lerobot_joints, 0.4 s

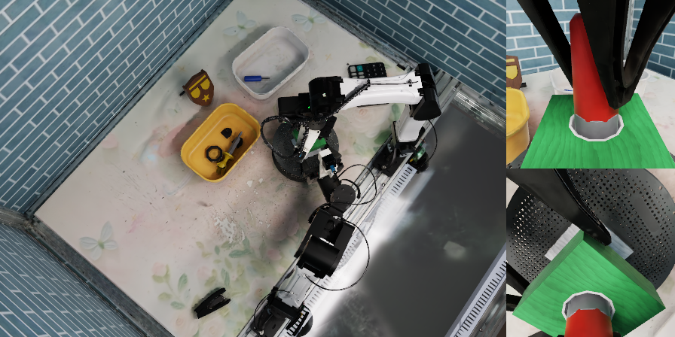R joints 42 97 94 -88 1 -62, 224 -110 187, 0 -2 -100, 97 24 -1, 26. L joints -80 115 38 78 -51 0, 196 -93 137, 87 -49 1, -49 -87 1, 72. Camera 72 344 1417, 17 -21 -96, -79 -62 0
{"right_j1.pos": 41.8, "right_j2.pos": 96.9, "right_j3.pos": 93.8, "right_j4.pos": -87.7, "right_j5.pos": 1.3, "right_j6.pos": -61.9, "right_grip.pos": 27, "left_j1.pos": -80.4, "left_j2.pos": 115.1, "left_j3.pos": 37.8, "left_j4.pos": 78.0, "left_j5.pos": -51.5, "left_j6.pos": -0.2, "left_grip.pos": 77}

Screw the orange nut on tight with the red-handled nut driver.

{"right_j1.pos": 41.6, "right_j2.pos": 97.1, "right_j3.pos": 94.1, "right_j4.pos": -87.3, "right_j5.pos": 0.2, "right_j6.pos": -52.0, "right_grip.pos": 0, "left_j1.pos": -80.4, "left_j2.pos": 115.1, "left_j3.pos": 37.8, "left_j4.pos": 78.0, "left_j5.pos": -51.5, "left_j6.pos": -0.2, "left_grip.pos": 33}
